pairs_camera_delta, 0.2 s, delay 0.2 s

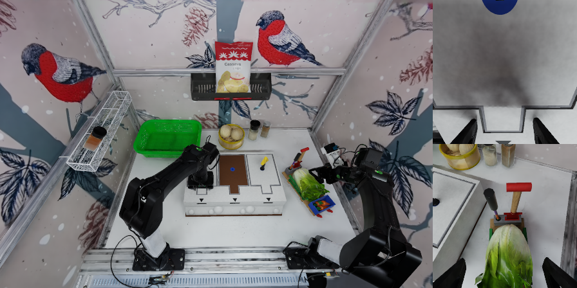R 446 107 777, -25 -5 97, 94 -26 23, 85. L -64 198 813, 1 66 75, 100 -1 0, 58. Camera 878, 0 -65 -76

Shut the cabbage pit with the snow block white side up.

R: position x=+0 y=+0 z=+0 rotation rx=+0.0 ry=-0.1 rz=-0.1 grip=-1 | L: position x=-13 y=-33 z=-37 rotation rx=+1.7 ry=+2.9 rz=+3.2 grip=+2
